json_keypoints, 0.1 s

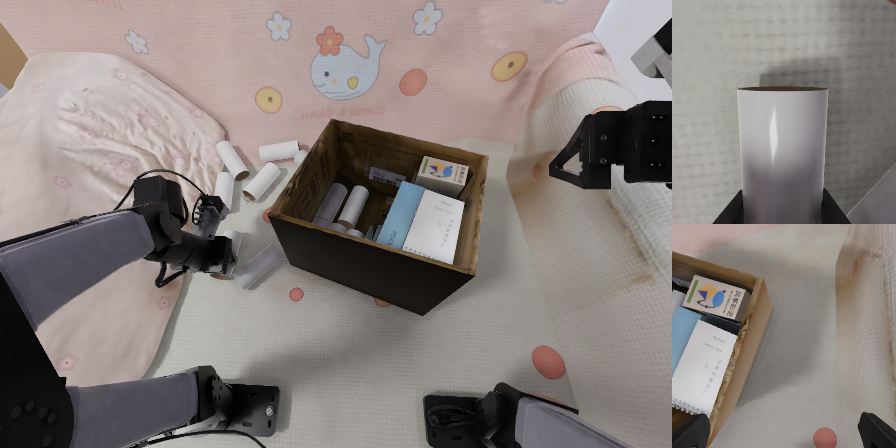R 270 -266 327, 49 1 -87, 0 -100 0, 92. L 259 275 24, 25 -11 -96, -4 -99 11, 38. Camera 50 19 565, 49 4 -87, 5 -100 -1
{"right": {"points": [211.5, -266.1, 431.3, 270.1, -209.5, 326.9, 270.3, -321.5, 326.4]}, "left": {"points": [229.5, 288.8, 139.9, 258.2, 246.3, 27.6, 260.6, 303.9, 21.4]}}

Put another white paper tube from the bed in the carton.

{"right": {"points": [211.5, -266.1, 431.3, 270.0, -209.5, 326.9, 270.3, -321.5, 326.4]}, "left": {"points": [222.3, 284.1, 191.9, 241.0, 240.2, 78.4, 241.7, 294.4, 70.8]}}
